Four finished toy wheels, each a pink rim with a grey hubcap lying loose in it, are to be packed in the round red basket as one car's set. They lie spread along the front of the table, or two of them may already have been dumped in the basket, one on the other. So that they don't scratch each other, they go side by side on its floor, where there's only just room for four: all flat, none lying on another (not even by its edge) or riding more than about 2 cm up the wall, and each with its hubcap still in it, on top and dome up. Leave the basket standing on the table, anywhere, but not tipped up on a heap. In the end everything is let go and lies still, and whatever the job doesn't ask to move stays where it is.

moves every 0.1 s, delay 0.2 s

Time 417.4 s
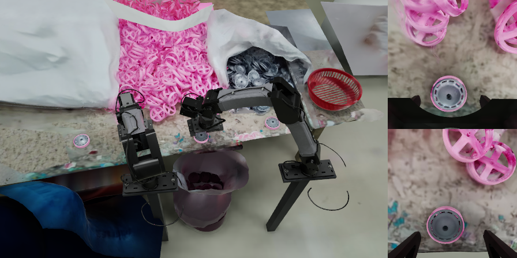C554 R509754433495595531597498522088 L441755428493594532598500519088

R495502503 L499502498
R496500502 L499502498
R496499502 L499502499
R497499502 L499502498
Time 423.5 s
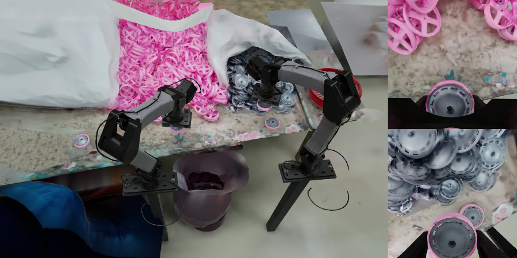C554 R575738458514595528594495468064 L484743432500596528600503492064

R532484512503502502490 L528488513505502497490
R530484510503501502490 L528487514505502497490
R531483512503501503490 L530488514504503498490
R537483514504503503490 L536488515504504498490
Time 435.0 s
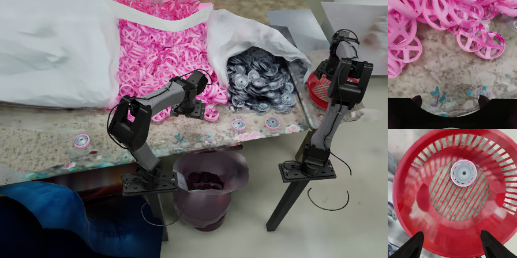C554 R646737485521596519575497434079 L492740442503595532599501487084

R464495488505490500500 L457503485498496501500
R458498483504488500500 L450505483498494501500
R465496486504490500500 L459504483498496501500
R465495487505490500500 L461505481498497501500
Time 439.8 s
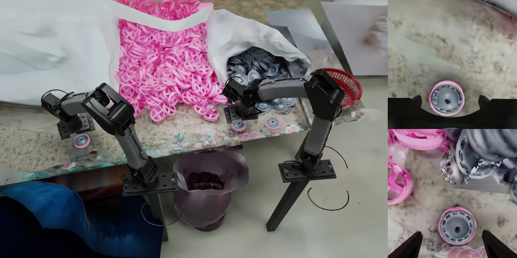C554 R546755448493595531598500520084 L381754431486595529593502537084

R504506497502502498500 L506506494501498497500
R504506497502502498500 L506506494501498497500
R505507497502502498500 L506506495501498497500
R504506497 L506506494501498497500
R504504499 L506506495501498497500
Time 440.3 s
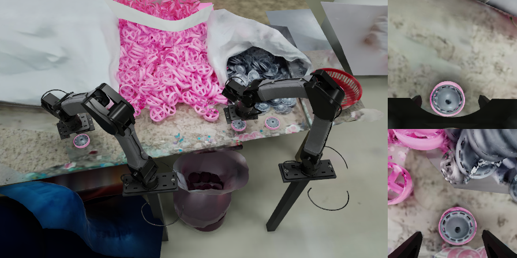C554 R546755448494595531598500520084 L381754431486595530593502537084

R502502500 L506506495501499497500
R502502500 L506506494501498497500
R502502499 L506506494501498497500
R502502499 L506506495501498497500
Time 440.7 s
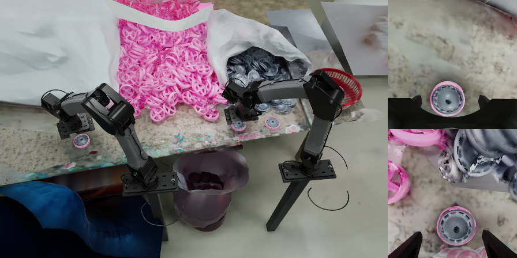C554 R546756447495595532598499519084 L381754431486595530593502537084

R502502499 L506506495501498497500
R502502499 L506506494501498497500
R502502499 L506506494501498497500
R502502499 L506506494501498497500
R502502499 L506506495501498497500
L506506494501498497500
L506505495
L505504496
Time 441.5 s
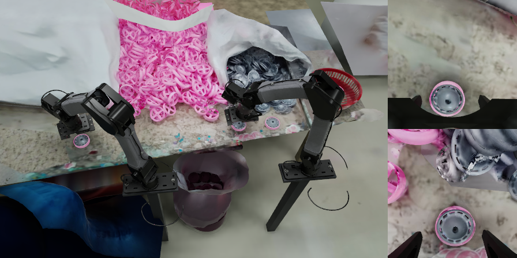C554 R547756447496595532598498519084 L381754431487595529593502537084

L505504496
L505503496
L505504496
L505504496
L505504496
L505503496
L505503496
L504502497
L503501498
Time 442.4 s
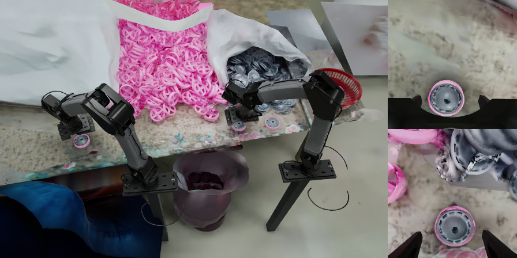C554 R547756447496595532598498519084 L382755430487595529593501537084

L503501498
L503501498
L503501498
L502500498
hold
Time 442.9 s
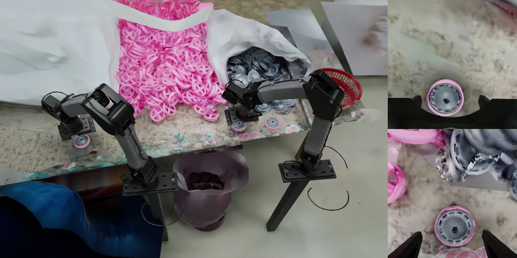C554 R547756447496595532598498519084 L382756430488595529593500537084

L500497500
L500497501
L500497501
R501507501 L498506497
R502514503 L496515494
R503517504 L495519491
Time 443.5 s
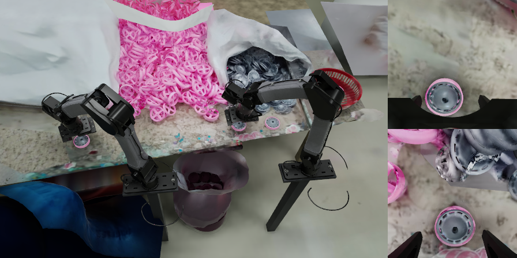C554 R547756447496594532598498519084 L383756430489595530593499538084

R503517506 L493519491
R501514506 L494515495
R500512505 L496511499
R501509505 L499508501500503501500
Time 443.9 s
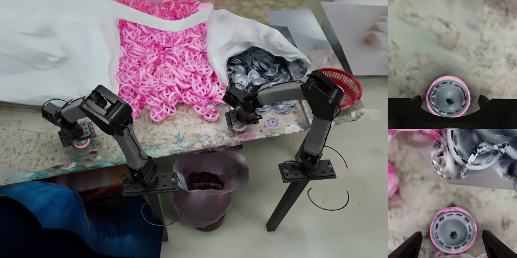C554 R548761447496594532598498518084 L382761427488595530592499540084

R501508505 L500508502
R502506505 L501507501
R502505504 L501506501
R503505504499500499470 L501505501500502500469
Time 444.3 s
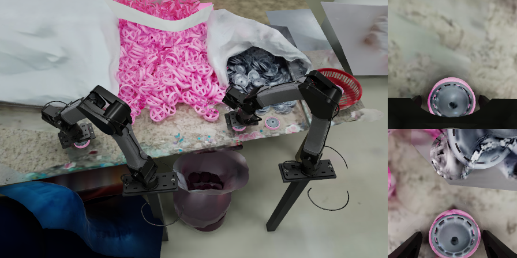C554 R547762447495594533598499518084 L381763426487594530592500540084

R503505503499500499470 L501504501500502500469
R503505503499500499484 L502504500499502499484
R503505503499499499491 L502504500499502499491
R503505503499499499491 L502504500499502499491
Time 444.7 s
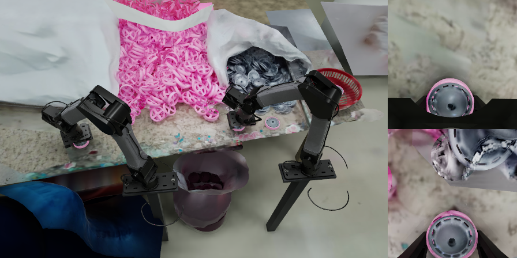C554 R547763447494594533598499518064 L380763427487594531592500539064

R503505503499500499491 L502504500499502499491
R503505503 L502504500
R503504503 L502504500
R503493503 L502487500
R504482503 L502470499
R505464504 L509448501
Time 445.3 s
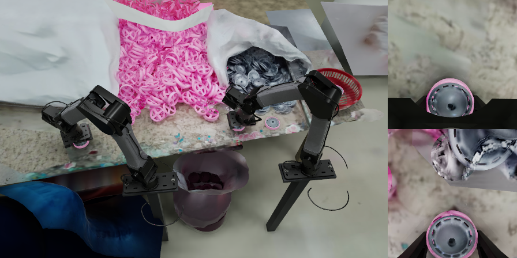C554 R547763447494594533598499518064 L380763427487594531592500539064

R506447505499499500490 L514427502500502501490
R511442509500498501490 L528431504501504502490
R518447509500497500490 L540444504501505501490
R525458506498495498490 L551463504499506499490
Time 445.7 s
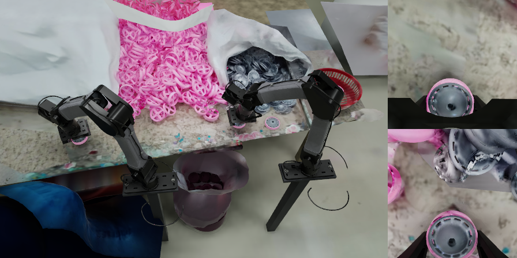C554 R547755448495594533598499518064 L381753427488594530593500538064

R520472502497495498490 L542478501498504497490
R521476504497493499490 L544488498498503497490
R523477507498492500490 L546493498498502498490
R527476511498492501490 L552493499499503499490
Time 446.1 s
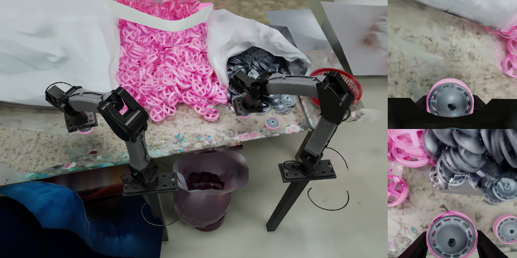C554 R553745451496594534598498519064 L392742430489594533595501530064

R522478509499492502490 L541490500
R522483507498491502490 L537490499499501501490
R524486507498490502490 L539493498498500501490
R529488509498490502490 L546495499498502501490
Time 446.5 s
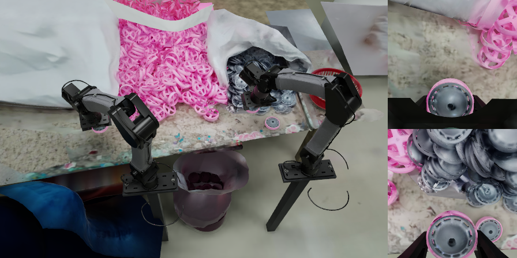C554 R562741456495594533598497522064 L407741431493594534597499523064

R524491505498490501490 L536493497
R522492503498489501490 L534492496499499502490
R523492504498488501490 L536494496498499502490
R527492506498489502490 L542496497498500502490
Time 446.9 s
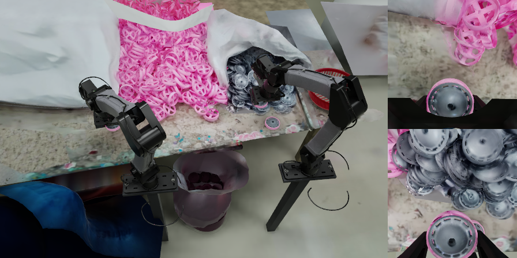C554 R569739460494594533597497525064 L419741433496594534598498517064

R523491504498490502490 L533495495498499502490
R521492503498489502490 L531495494498498502490
R521491504498488502490 L533496495498498502490
R526490507499489503490 L540496496498499503490
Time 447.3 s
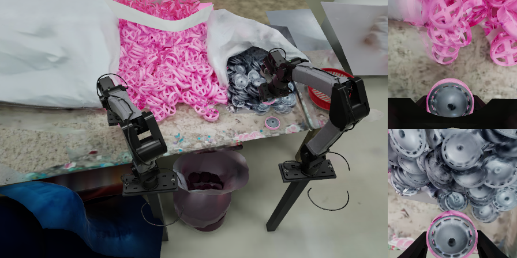C554 R579738464493595532595497530064 L433741435498594534599498511064

R520489506499490503490 L531496494499498503490
R518487506500489504490 L528496494499497503490
R518485508500488504490 L529496495499496503490
R522484512501488504490 L536496497499498503490
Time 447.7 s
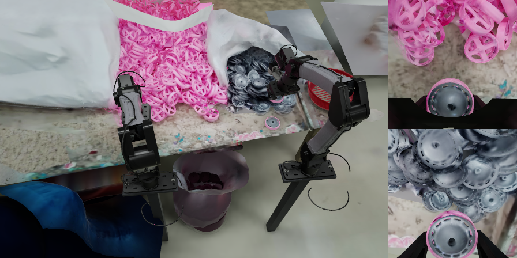C554 R587739467493595529594497533064 L446741436501594533600497504064

R517484512502489504490 L527495496500497503490
R516486512501488504490 L524495497501495504490
R517489512500488504490 L526495498501496504490
R522489515499489504490 L533495500501498504490
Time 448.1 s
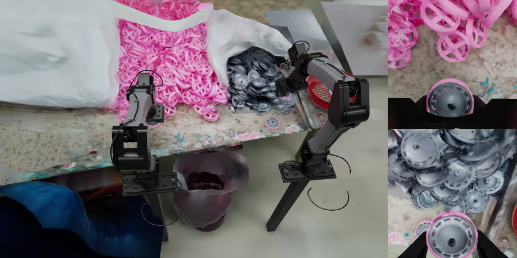C554 R596736470491595530592497538064 L459741437504595531600497498064

R517490512500490504490 L524494501501496503490
R516490511500489504490 L523493505502495504490
R517489511500488504490 L527489509504496503490
R522488514500488505490 L535486512506499503490
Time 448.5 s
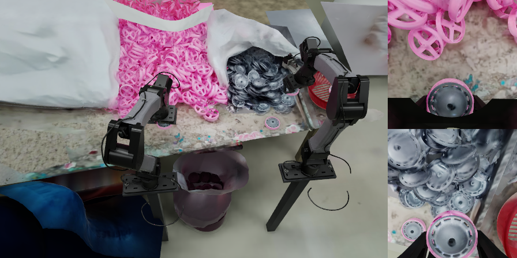C554 R604735474489595529590497544064 L471743435504596528600498494064

R517489512500490505490 L527485513506498502490
R516490510500489505490 L528485515507497502490
R516490510500489505490 L531484517508497502490
R521489513500489505490 L539484517508499501490
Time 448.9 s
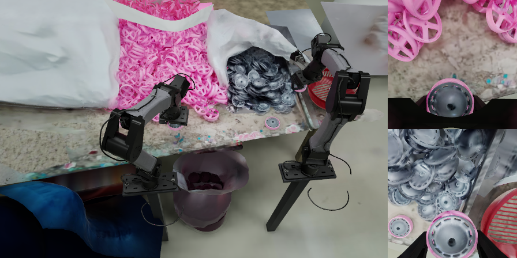C554 R612734478488595528588497548064 L482743435504597526599499488064

R517490511500490505490 L532484517509498500490
R516491510500490505490 L532484518509498500490
R517491510500489505490 L535484518509499500490
R522490512500489506490 L542484518508501500490
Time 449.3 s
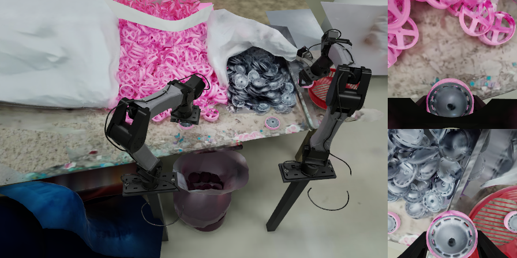C554 R620733482486595528585497552064 L493743436504597525599500484064

R517491510500491506490 L534485517508499500490
R517491508500491506490 L534485517508499500490
R516491508500490506490 L536484516508500500490
R521490511500490506490 L543484516508501500490
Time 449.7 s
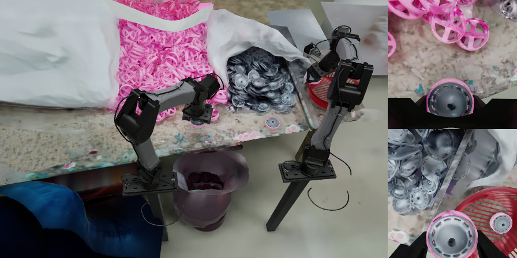C554 R629731487485595527582497557064 L505743438505597525598500479064

R517492508500491506490 L534485514508500500490
R515496507499491506490 L533486514507500500490
R515498507499490507490 L535486514507500500490
R519498511499490507490 L543486514507502500490
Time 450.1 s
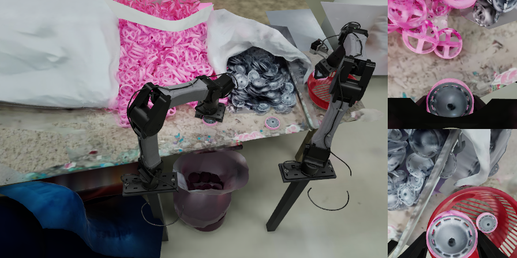C554 R637730491484595526579496561064 L517743440507596526597500475064

R515499507500492507490 L533487511506501501490
R509507506499493507490 L530493511506501501490
R503514506499494507490 L530498512506500502490
R503518511500494507490 L535502513505501502490
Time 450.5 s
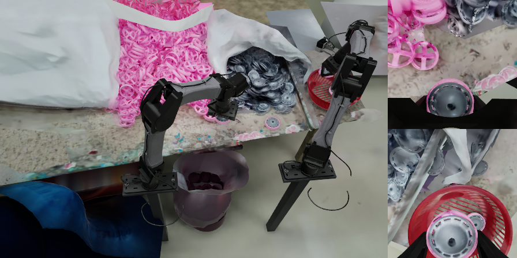C554 R645731495483595525576497565064 L531742442510596527595498470064

R503516509501496507490 L529501511505500502490
R503509509503497506490 L520503511506499501490
R502503509504498506490 L512504512506498500490
R500503509504498506490 L512505514507497500490
